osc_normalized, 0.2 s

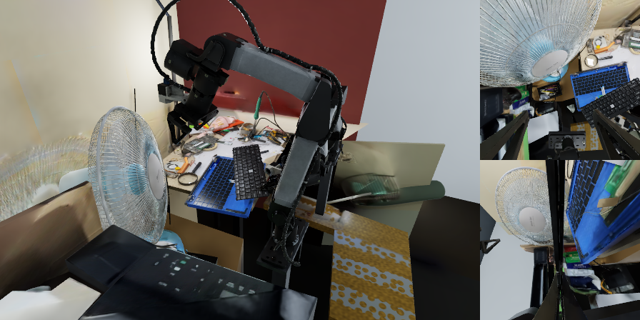R 128 172 57, 75 64 -15, -5 -16 -99, 4. L 279 353 305, 46 -1 -89, 1 -100 1, 92. Camera -159 897 606, 40 -77 -49, -89 -46 0

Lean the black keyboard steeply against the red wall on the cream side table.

[-0.001, 0.002, 0.022, 0.003, -0.004, 0.005, 1.00, 0.000, 0.000, 0.000, 0.000, 0.000, 0.000, -1.00]
